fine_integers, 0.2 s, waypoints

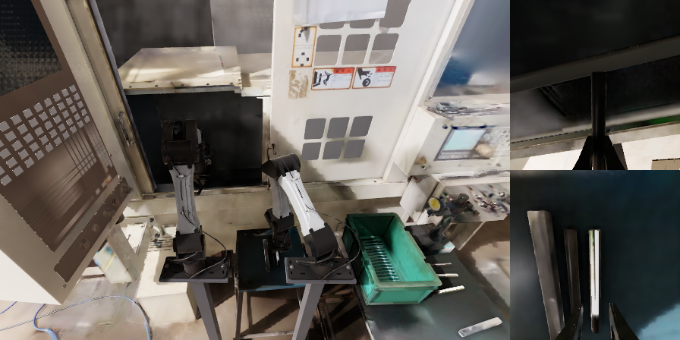R 238 -94 -90, 15 0 -99, 8 -100 1, 25. L 396 243 172, 5 -1 -100, -13 -99 0, 11. Camera -410 1 890, 78 1 -62, 1 -100 0
23756,-9418,-8953,31253,1188,2372,2531,39628,24305,17221,31324,-1974,848,1146

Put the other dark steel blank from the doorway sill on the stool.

23149,-11262,-4120,31361,222,1822,2630,37729,21022,21312,31478,-2043,1978,0
